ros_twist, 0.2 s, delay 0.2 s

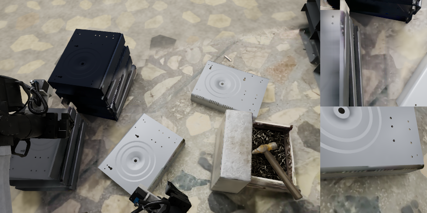R 114 42 179, 71 24 -66, 65 -57 49, 50. L 271 353 304, 46 0 -89, -1 -100 0, 92. Camera 21 -2 862, 48 9 -87, 5 -100 -8

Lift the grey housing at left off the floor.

right_twist: {linear: {x: -0.030, y: 0.078, z: -0.066}, angular: {x: -0.11, y: -0.20, z: 0.13}}
right_gripper: {position: 0.050}
left_twist: {linear: {x: 0.000, y: 0.000, z: 0.000}, angular: {x: 0.00, y: 0.00, z: 0.00}}
left_gripper: {position: 0.092}
